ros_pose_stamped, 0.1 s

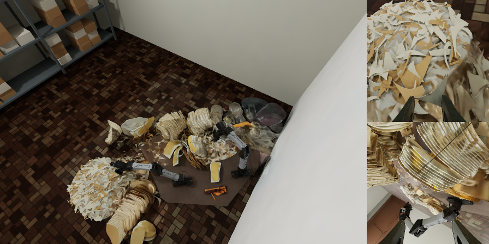R 320 -15 291, 7 69 -72, -73 -45 -51, 61. L 166 938 168, 19 69 -70, 92 -38 -12, 36. Camera -552 382 1973, 55 -8 -83, -15 -99 0
right_pose: {position: {x: 0.3202, y: -0.0151, z: 0.2907}, orientation: {x: -0.844, y: 0.383, z: 0.118, w: 0.356}}
right_gripper: {position: 0.0614}
left_pose: {position: {x: 0.1659, y: 0.9377, z: 0.1677}, orientation: {x: -0.780, y: -0.494, z: -0.284, w: 0.260}}
left_gripper: {position: 0.0361}

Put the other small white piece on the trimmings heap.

right_pose: {position: {x: 0.3202, y: -0.0149, z: 0.2904}, orientation: {x: -0.844, y: 0.383, z: 0.118, w: 0.356}}
right_gripper: {position: 0.0616}
left_pose: {position: {x: 0.1653, y: 0.9471, z: 0.1425}, orientation: {x: -0.782, y: -0.496, z: -0.279, w: 0.255}}
left_gripper: {position: 0.0307}
